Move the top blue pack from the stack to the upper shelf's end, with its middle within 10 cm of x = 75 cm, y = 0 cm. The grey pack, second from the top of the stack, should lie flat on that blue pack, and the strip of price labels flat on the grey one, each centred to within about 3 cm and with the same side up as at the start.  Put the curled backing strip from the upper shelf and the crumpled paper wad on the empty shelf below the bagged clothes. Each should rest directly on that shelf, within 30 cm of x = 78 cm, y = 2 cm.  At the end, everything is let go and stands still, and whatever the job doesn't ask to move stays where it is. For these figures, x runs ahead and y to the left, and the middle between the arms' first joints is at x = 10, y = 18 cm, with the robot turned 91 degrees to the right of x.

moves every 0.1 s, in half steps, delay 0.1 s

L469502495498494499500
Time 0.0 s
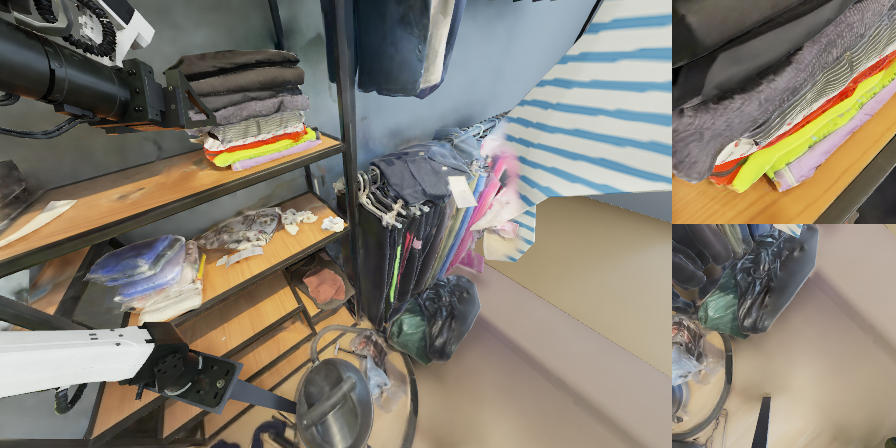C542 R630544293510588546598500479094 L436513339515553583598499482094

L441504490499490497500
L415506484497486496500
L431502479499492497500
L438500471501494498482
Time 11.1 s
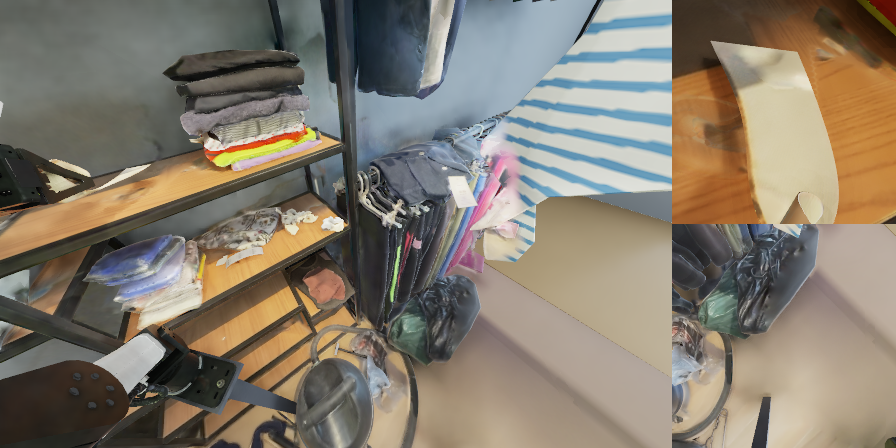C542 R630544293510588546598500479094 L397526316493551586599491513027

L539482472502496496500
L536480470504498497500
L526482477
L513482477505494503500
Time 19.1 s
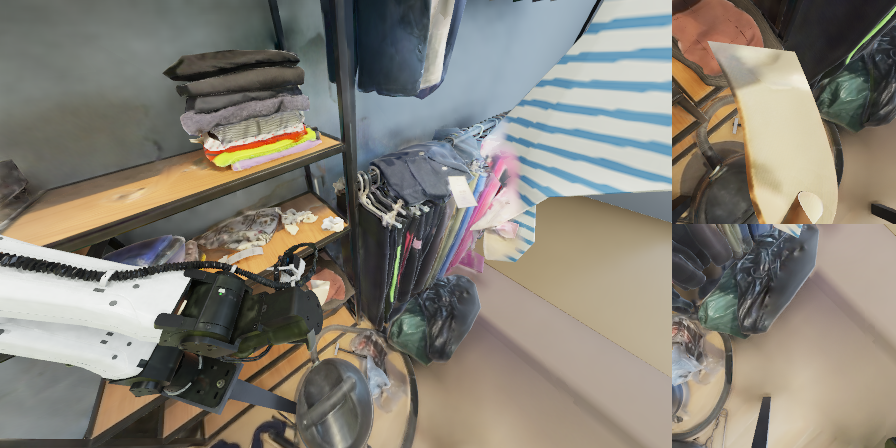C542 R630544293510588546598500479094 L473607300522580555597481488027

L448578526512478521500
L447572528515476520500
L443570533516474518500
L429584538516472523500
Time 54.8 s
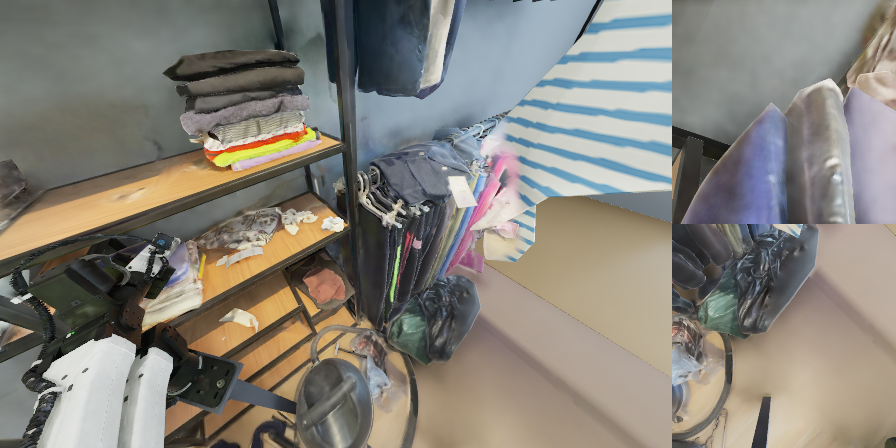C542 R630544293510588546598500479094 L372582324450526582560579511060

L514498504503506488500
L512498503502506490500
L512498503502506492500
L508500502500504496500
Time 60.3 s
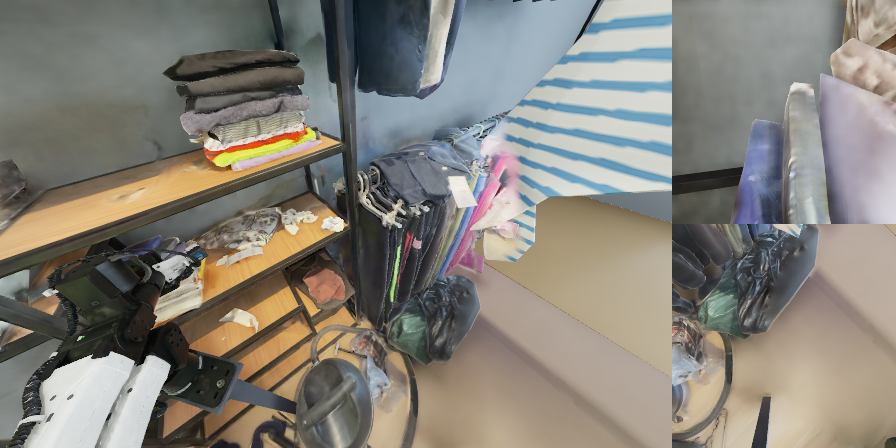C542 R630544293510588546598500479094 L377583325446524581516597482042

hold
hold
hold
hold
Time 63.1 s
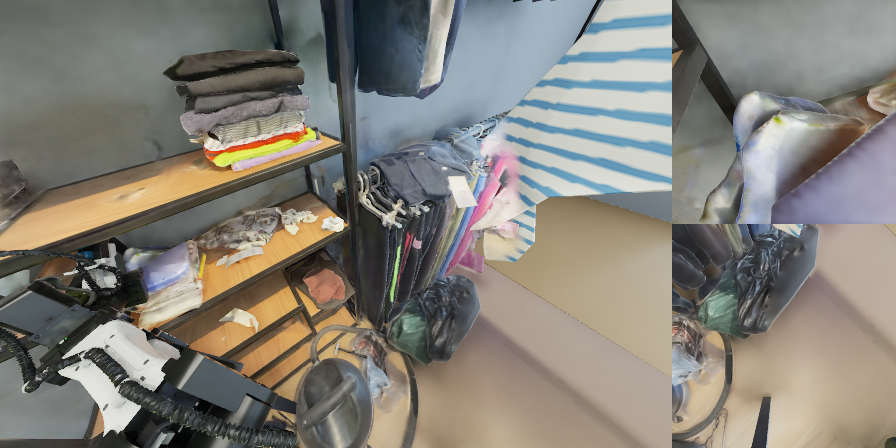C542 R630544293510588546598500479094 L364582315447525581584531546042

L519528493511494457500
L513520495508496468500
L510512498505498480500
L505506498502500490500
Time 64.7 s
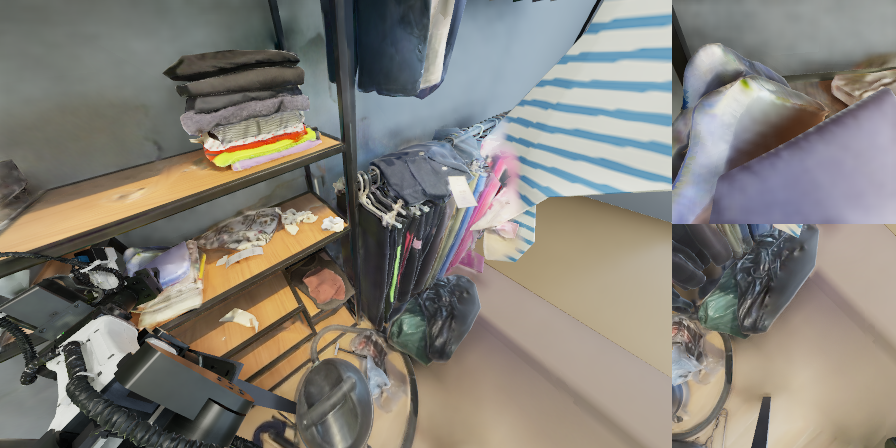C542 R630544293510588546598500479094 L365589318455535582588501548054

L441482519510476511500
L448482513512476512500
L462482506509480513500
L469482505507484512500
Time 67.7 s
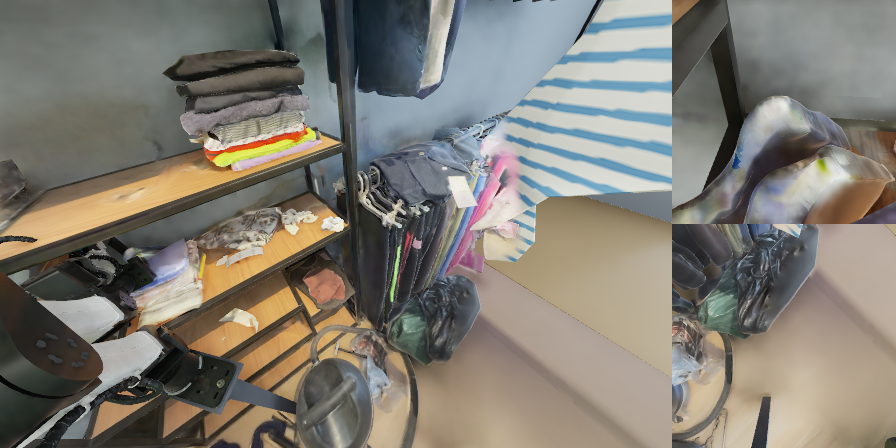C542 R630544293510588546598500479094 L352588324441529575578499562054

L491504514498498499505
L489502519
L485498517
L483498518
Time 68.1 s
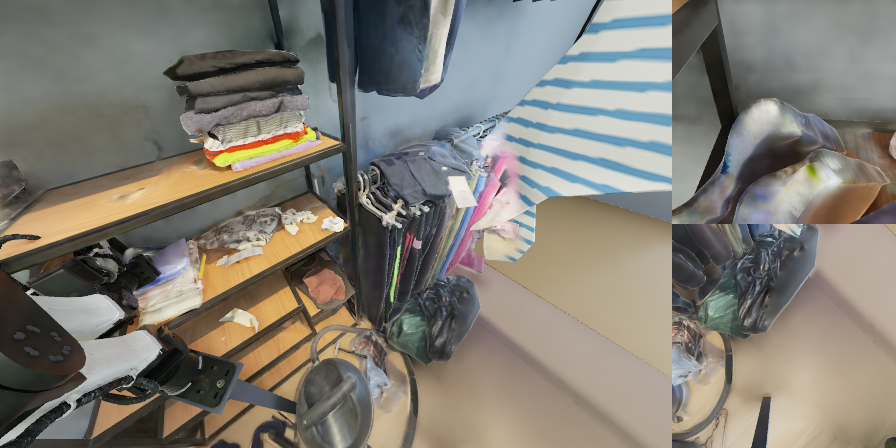C542 R630544293510588546598500479094 L352589326442528576579499561063

L481498518
L482498516498494499500
L480500515498494499500
L480502515498494499500
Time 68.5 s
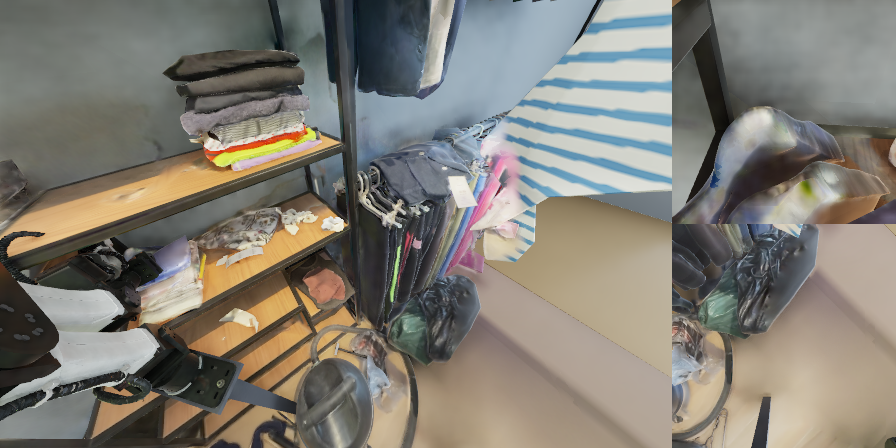C542 R630544293510588546598500479094 L351589329442528576579498561063

L477504516496494498500
L477506516496494498500
L478508514496494498500
L482508509496496498500
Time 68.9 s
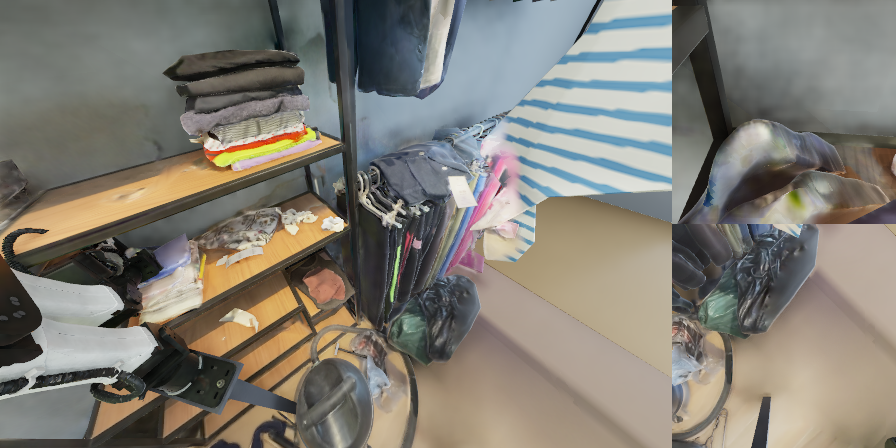C542 R630544293510588546598500479094 L350589331441527576579498561063

L487508509495496497500
L493510510495496497500
L495510515493496497500
L496510518493498497500
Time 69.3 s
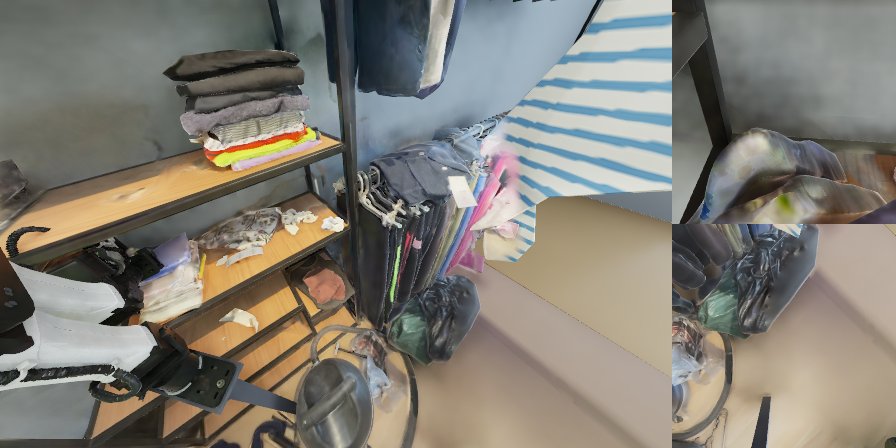C542 R630544293510588546598500479094 L349589332441526576579498562063

L495512515493498497500
L495512515494500495500
L496512518494500495500
L496512518494502495500
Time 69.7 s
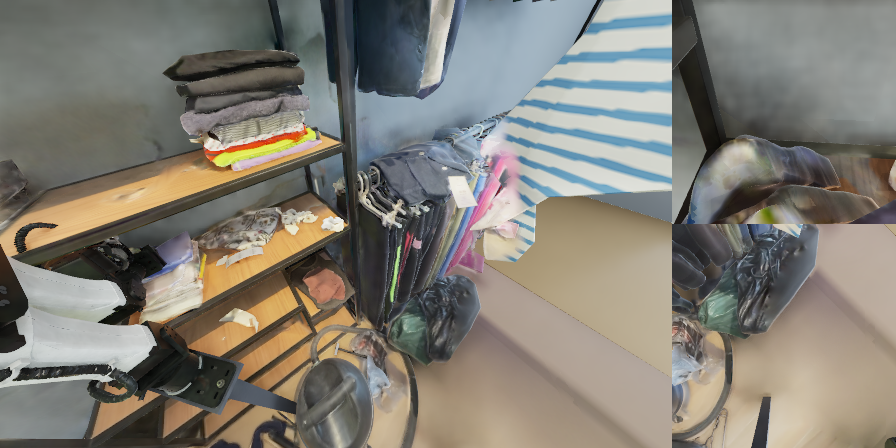C542 R630544293510588546598500479094 L350589334441526577579499561063

L498512519494504495500
L498512519494504495500
L500512520495504496500
L501512522495508496500
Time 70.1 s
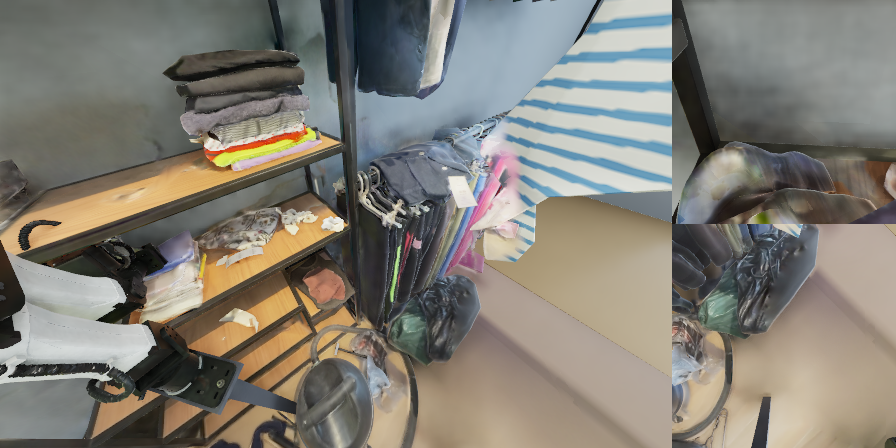C542 R630544293510588546598500479094 L350589336442526577580499560063

L504512524495510496500
L503512521494510495500
L503512517494508495500
L504512515494508495500
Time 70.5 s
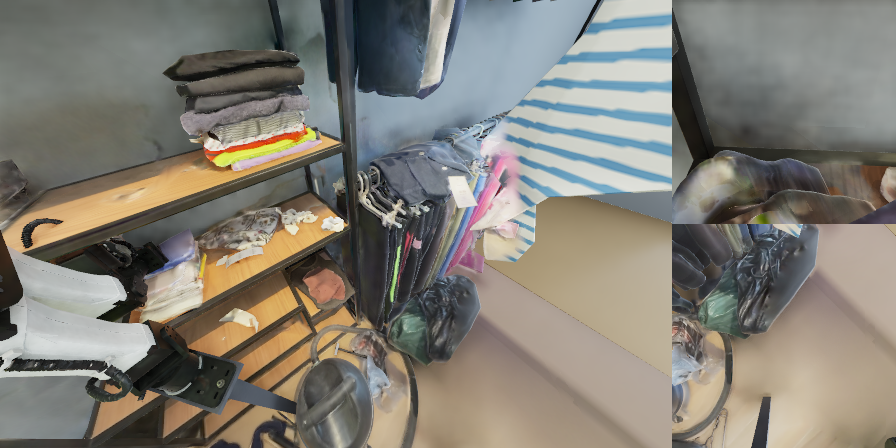C542 R630544293510588546598500479094 L350589337443526578581499559063

L505514513494508495500
L505514513494508495500
L503514512494508495500
L504514511493506497500
L504514506493504497500
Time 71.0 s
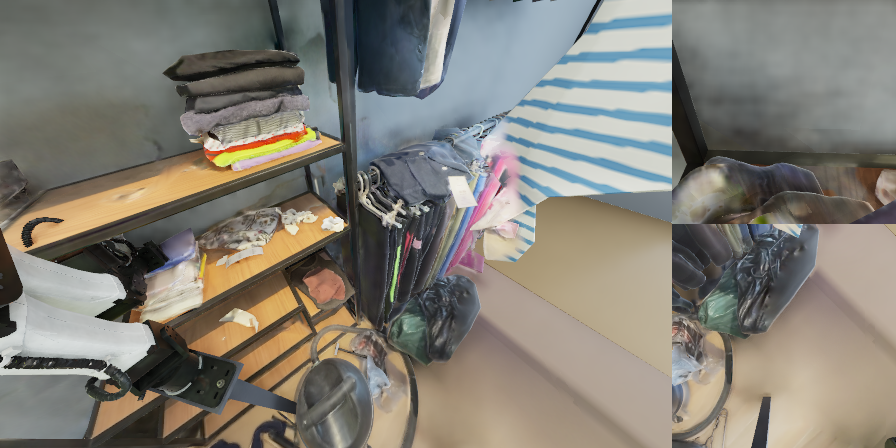C542 R630544293510588546598500479094 L350589339445526579582499557063

L504514502493502497500
L503512499495502497500
L504510497
L504510497
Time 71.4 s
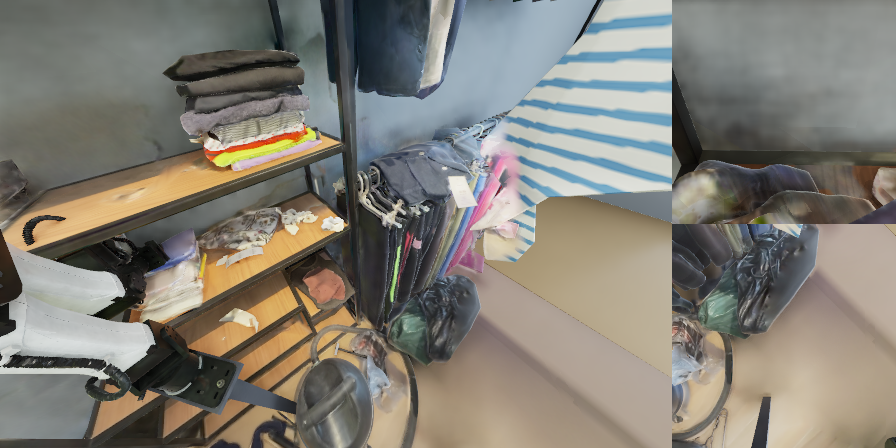C542 R630544293510588546598500479094 L350589340446527580583499556063

L504510497
L502510496
L502508496
L502510496
L502508496
L502508486
L503508475
L503508466499498497500
L504510458
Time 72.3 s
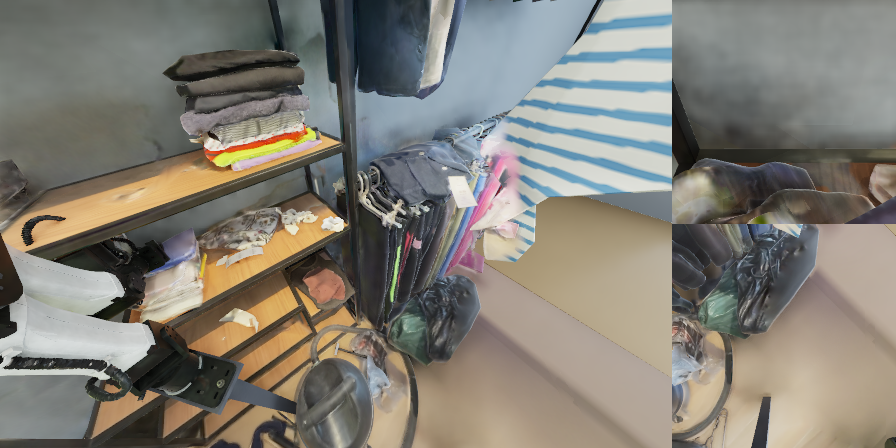C542 R630544293510588546598500479094 L350589339447528580583499555063

L502510453
L503508451
L503508455
L503508460497496501500
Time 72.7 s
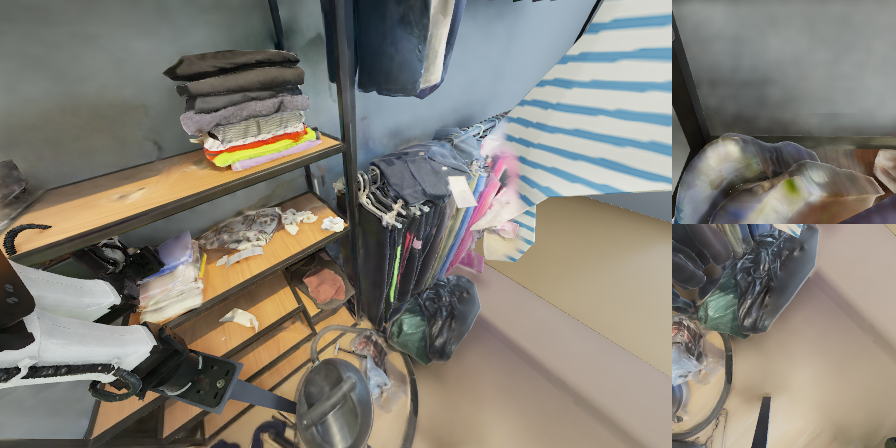C542 R630544293510588546598500479094 L350589334448528580583498555063

L503508466
L502506472
L501506474
L500504471
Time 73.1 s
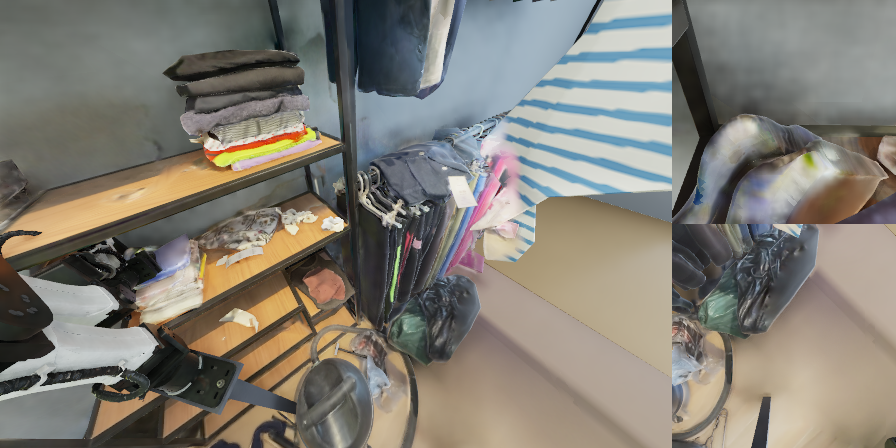C542 R630544293510588546598500479094 L351590330448529580583498555063

L499504469501494503500
L500504471501494503500
L499504478500494504500
L500504482500494504500
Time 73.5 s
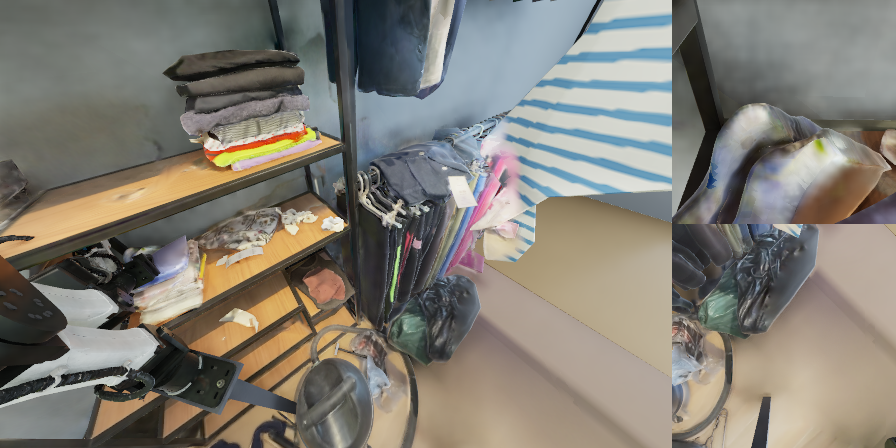C542 R630544293510588546598500479094 L351590328448529580583497555063

L499504484500494504500
L499502484501494503500
L498502486501494503500
L498502486
L497502488
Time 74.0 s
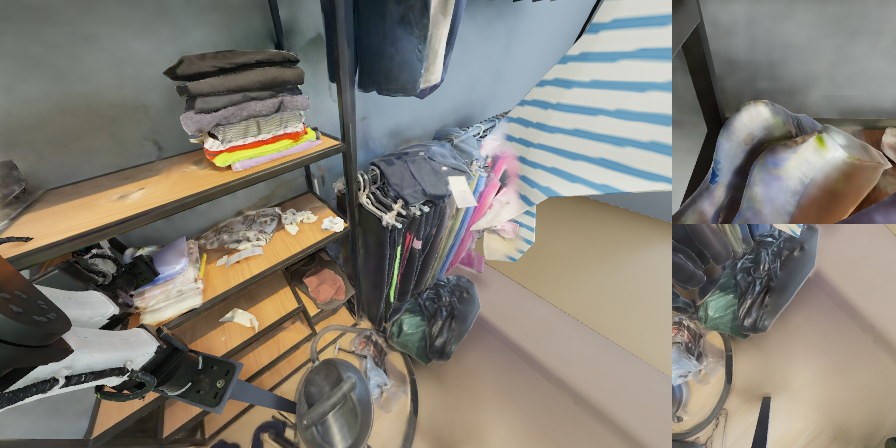C542 R630544293510588546598500479094 L351590327447529580583498556063

L498502490
L497502492
L496502494
L496502494
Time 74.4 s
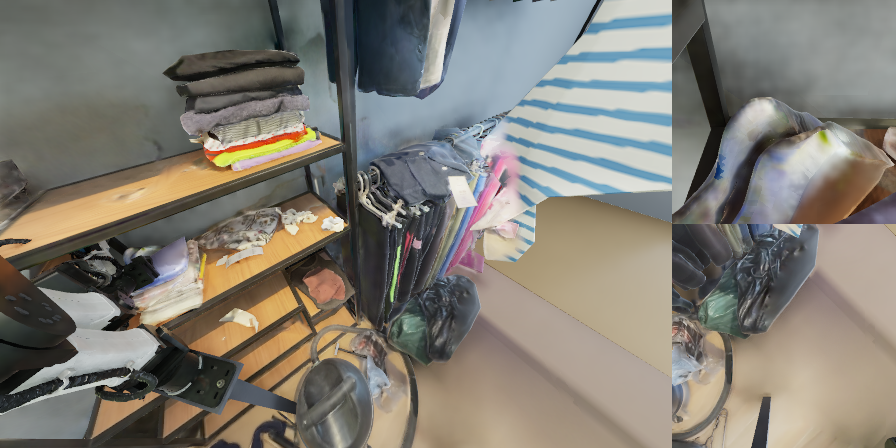C542 R630544293510588546598500479094 L351590326447529580583498556063

L498502495
L501504487
L505504480499494502500
L508504473497494501500
L510506474496494498500
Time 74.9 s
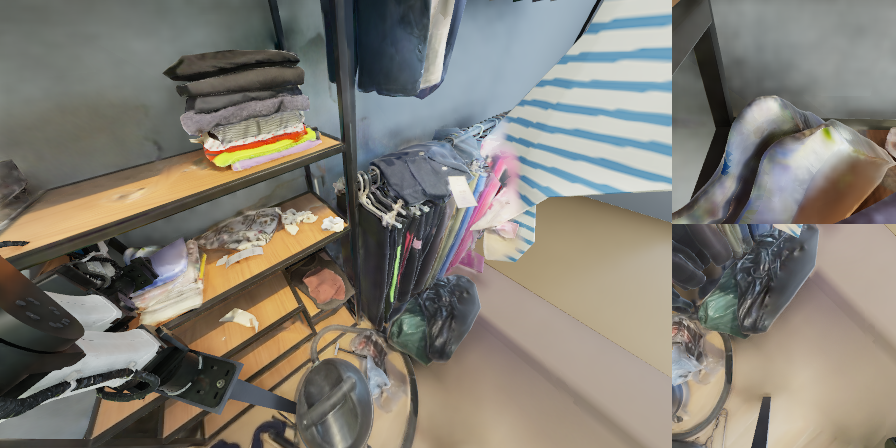C542 R630544293510588546598500479094 L352589325445527579582498557063

L509508476495494496500
L509510480495496496500
L506504487
L503496493499500497500
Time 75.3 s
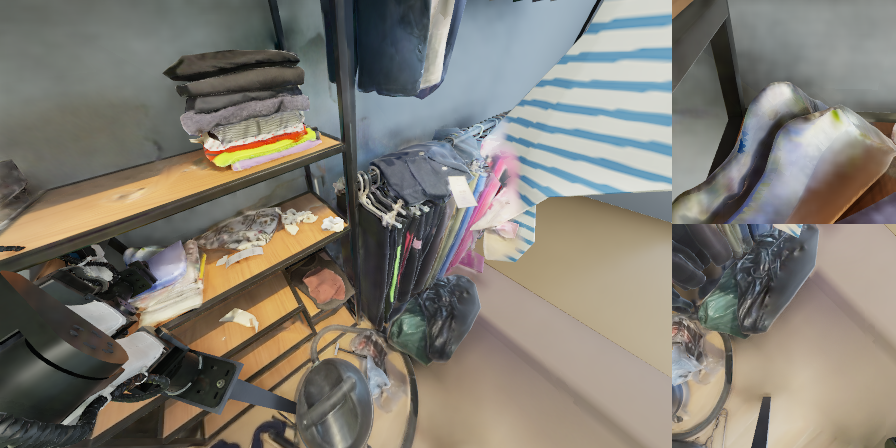C542 R630544293510588546598500479094 L353589321443528577580499560063

L503488499
L504480502504500502500
L500478504
L497478505
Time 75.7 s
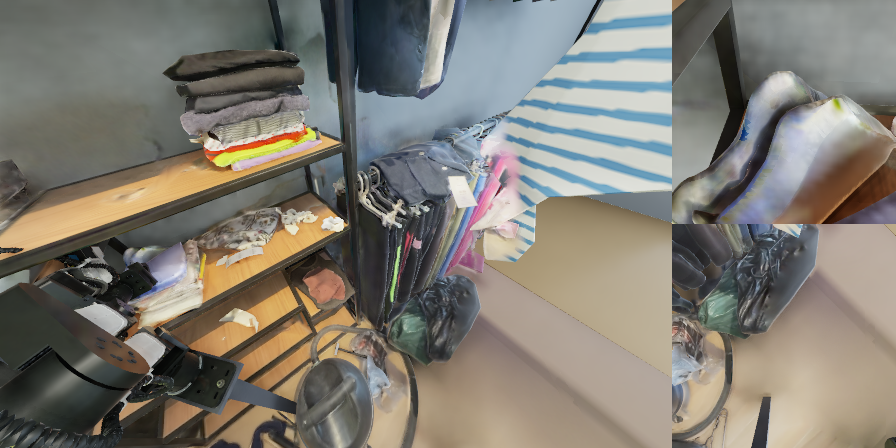C542 R630544293510588546598500479094 L354590320443529576580498561063

L496478505
L495478506505500504500
L495478506505500504500
L495476506505500504500
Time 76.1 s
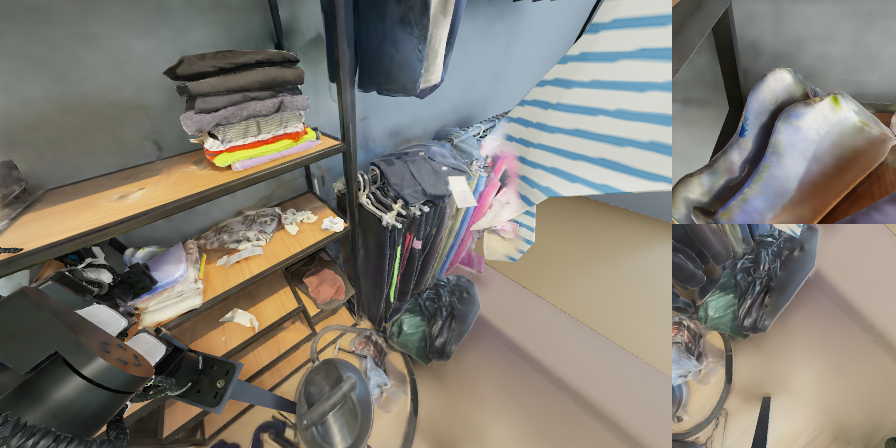C542 R630544293510588546598500479094 L354590320443530576580498561063

L493476506505500504500
L493478506505500504500
L493478506505500504500
L494478504505500504500
L494478504504500506500
L494482504504500506500
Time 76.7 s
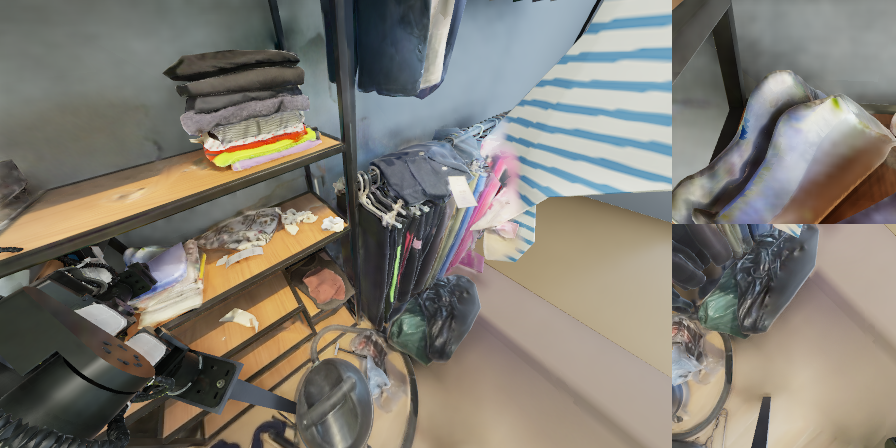C542 R630544293510588546598500479094 L354589320443530576580498561063

L496484503505500504500
L496486503
L496486503
L496486503
L496488503
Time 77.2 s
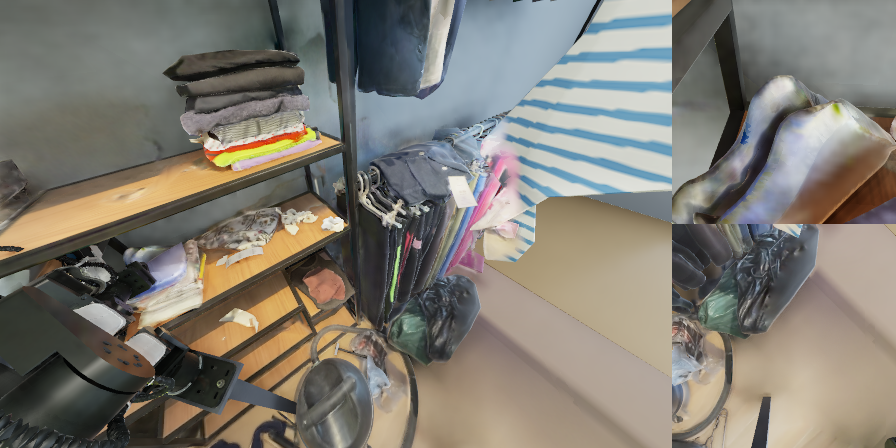C542 R630544293510588546598500479094 L354589320443530576579498561063

L496488503
L497492501
L499494502
hold
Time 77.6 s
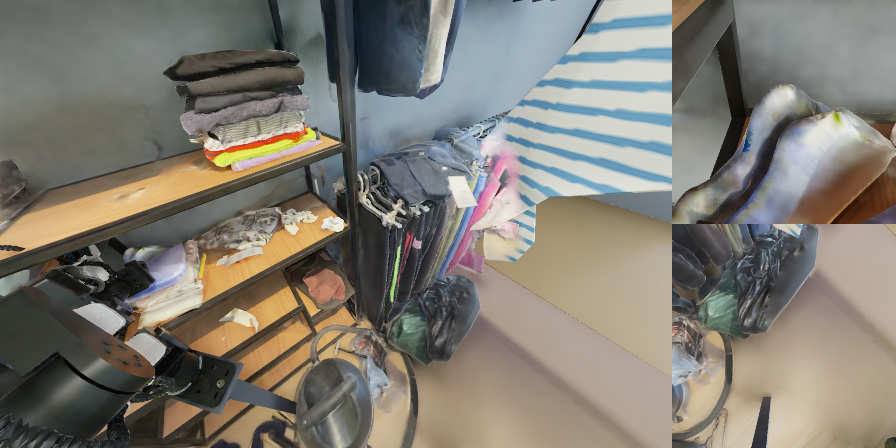C542 R630544293510588546598500479094 L353587320442528577579498561063

hold
hold
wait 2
L499502513500508500500
L497500525501514503500
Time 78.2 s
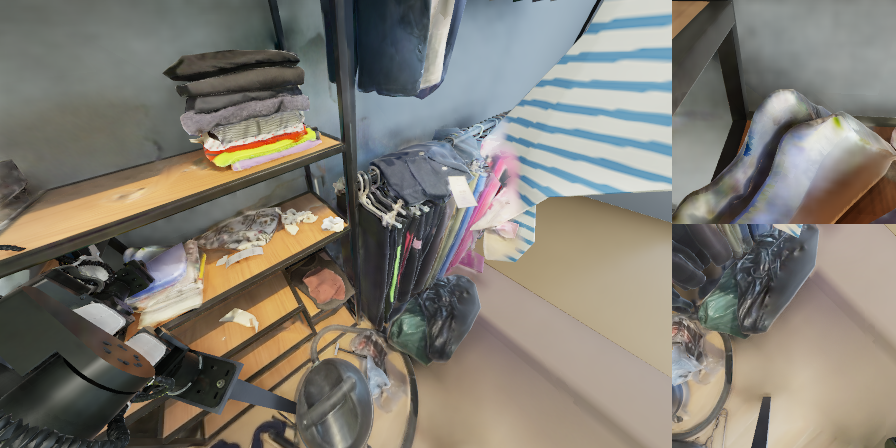C542 R630544293510588546598500479094 L353587320442527577580499561063

L497498536503520504506
L500492542506524507506
L503484532507520510500
L506484529505520509500
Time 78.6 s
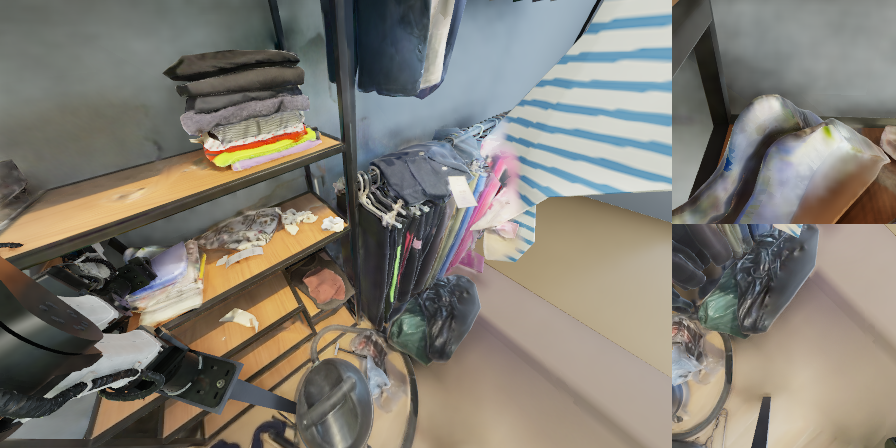C542 R630544293510588546598500479094 L352589325448528581583496555069

L505488527505520509500
L504492529503520508500
L506496520501516507500
L507492519503514508507
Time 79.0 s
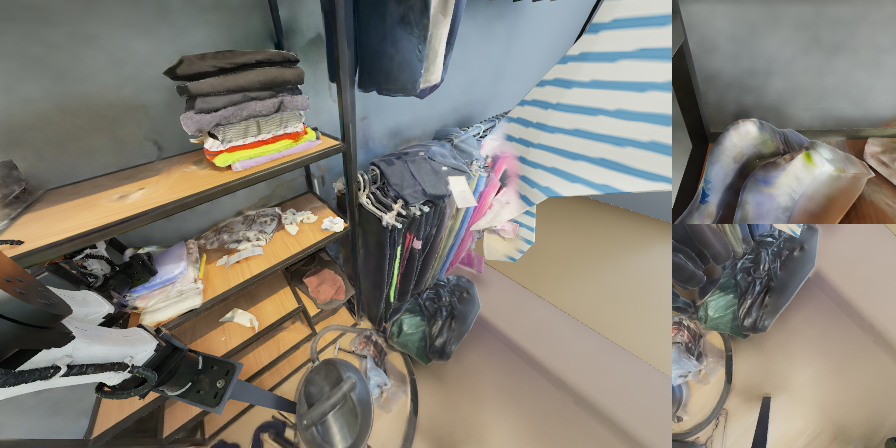C542 R630544293510588546598500479094 L351588329454526585587495549069

L504492520503514508507
L505498522501514507500
L505498522501516507500
L506496516501514507500
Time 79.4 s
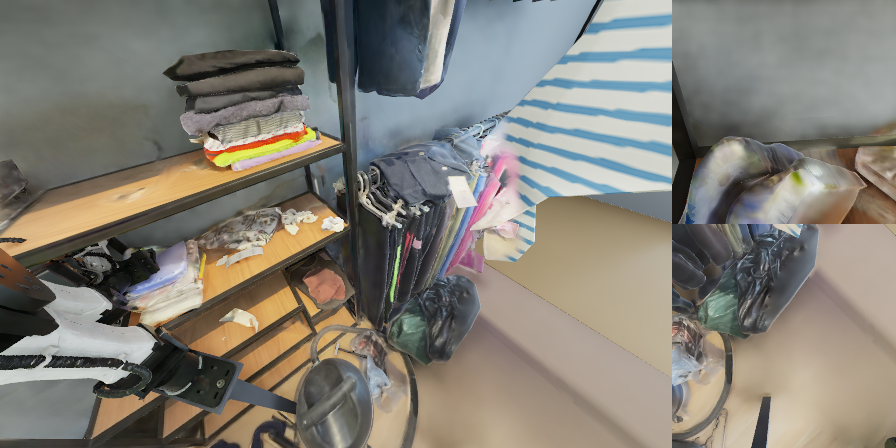C542 R630544293510588546598500479094 L351587332458523588590496544075

L507498510499510506500
L506500505498506504500
L506504501498504504500
L506504501
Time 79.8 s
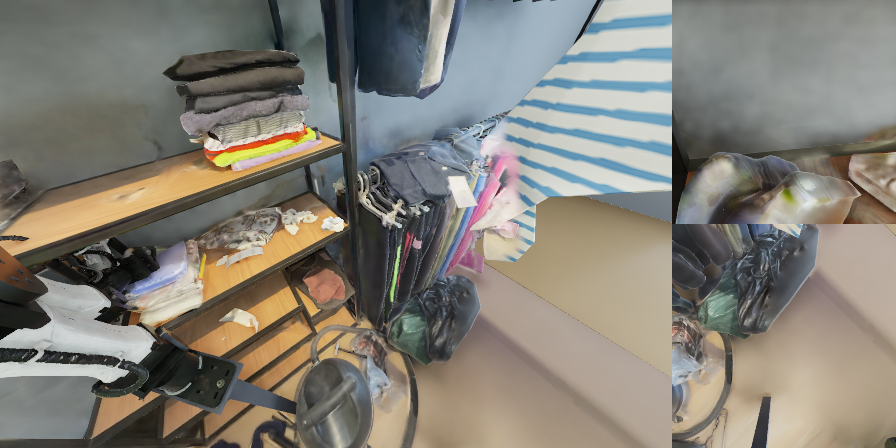C542 R630544293510588546598500479094 L351586333460522589591497541075

L506506501
L506508501
L504508500
L504508500
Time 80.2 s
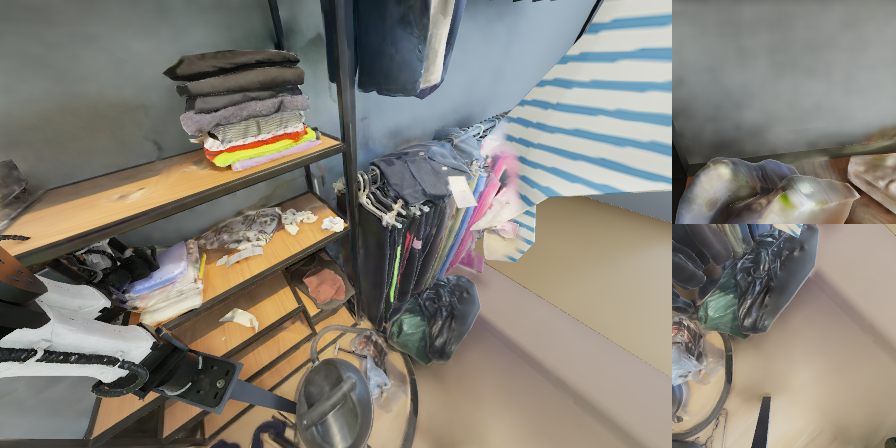C542 R630544293510588546598500479094 L351586333461521590592498540075

L504506500
L503506499
L504506497
L502506496
L502506496
L502506496
L501506498
L501506498
L501506498
L501506498
L501506498
L501506498
L501504498
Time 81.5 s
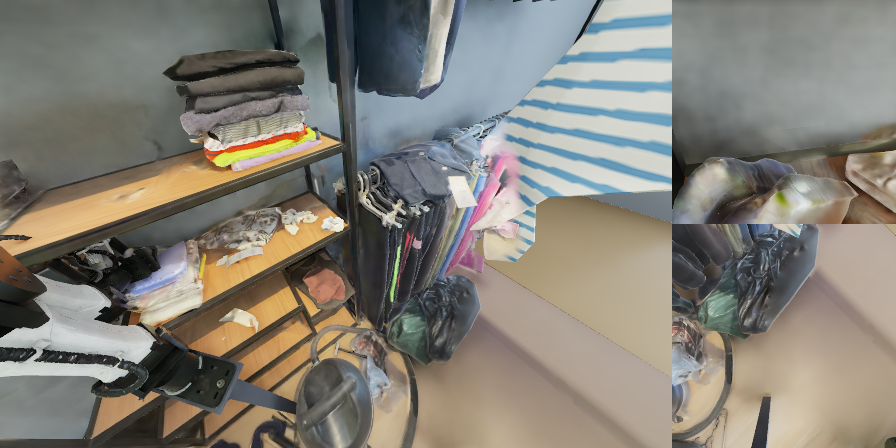C542 R630544293510588546598500479094 L352586334462521590592499539075

hold
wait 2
L499502506498502499500
L499504513497506496500
L496506518497508496505
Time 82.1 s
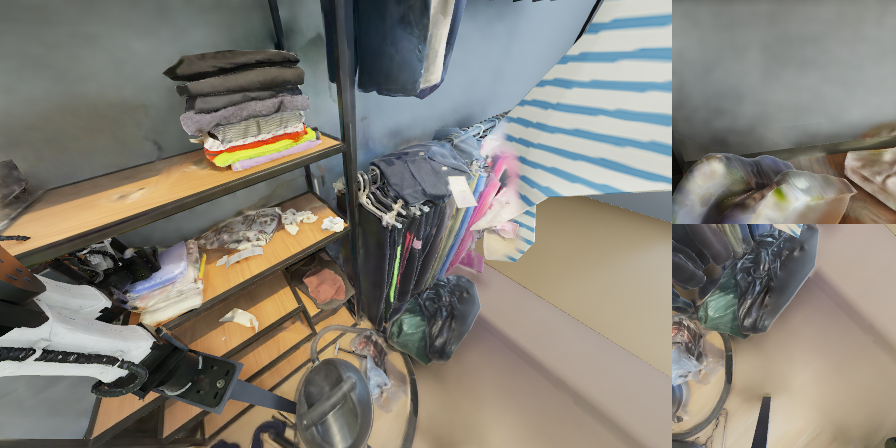C542 R630544293510588546598500479094 L352586333462522590592498539075

L495502524497510496505
L494498528496512498506
L495498529496512498500
L496498522496510498500
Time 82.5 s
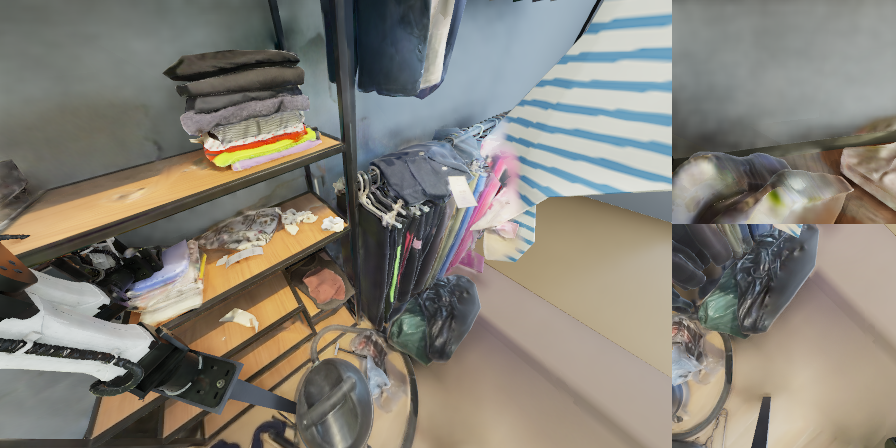C542 R630544293510588546598500479094 L351588336465524591593496537082

L500502515495508496500
L504504511497508492500
L506504511496510489500
L507506510497510488500
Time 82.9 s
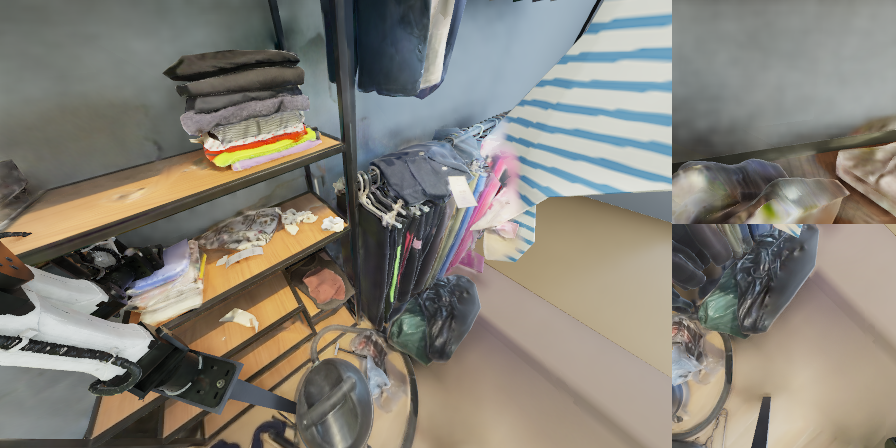C542 R630544293510588546598500479094 L351588337467525591594496535083

L507508508496510485500
L508510506497510483500
L506508507496508485500
L504506506497506488500
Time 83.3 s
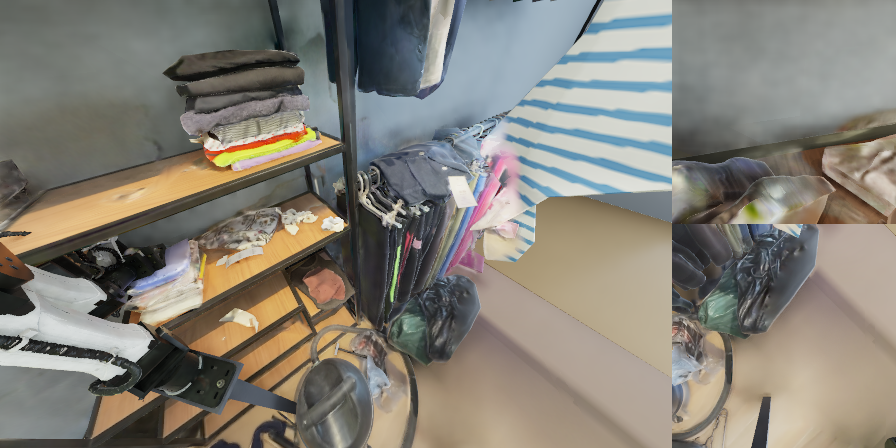C542 R630544293510588546598500479094 L353589338471526592595493531083

L500506504497504488500
L501506503496504489500
L501506503496504489500
L499506502497502492500
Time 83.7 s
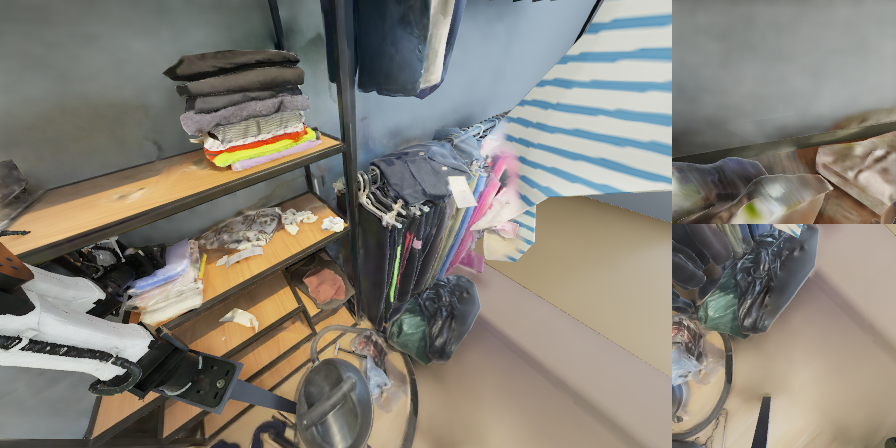C542 R630544293510588546598500479094 L353589338474527593595491529083

L500506500499500493500
L498506499
L498506499
L499504497
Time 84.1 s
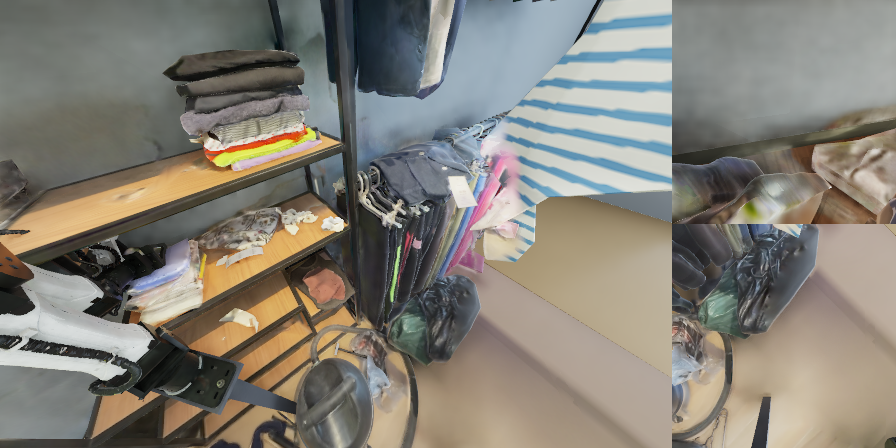C542 R630544293510588546598500479094 L353589339476528593595490528083

L501504498
hold
hold
hold
hold
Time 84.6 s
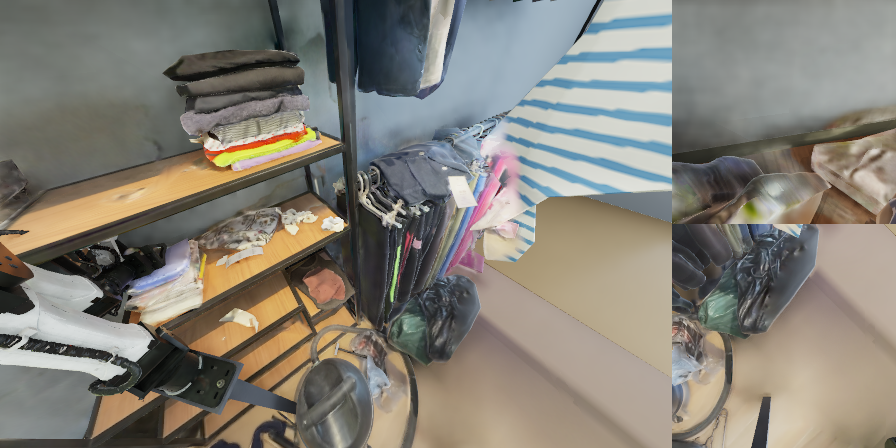C542 R630544293510588546598500479094 L353589339476528593595489528083

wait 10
L504502497498502499500
L508502497498504499500
L511502496498506499500
L512502497498508499500
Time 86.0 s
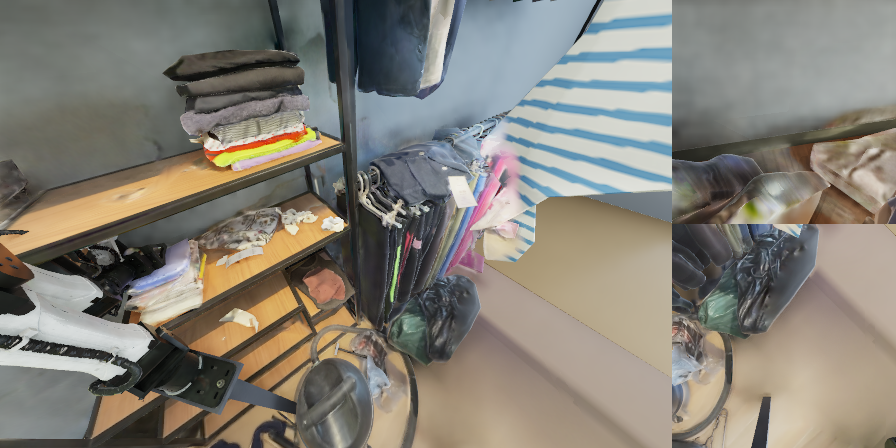C542 R630544293510588546598500479094 L353589338476528593595488528083

L515502496500510500500
L518502495501512498500
L520500496501514498500
L521500497501514498500
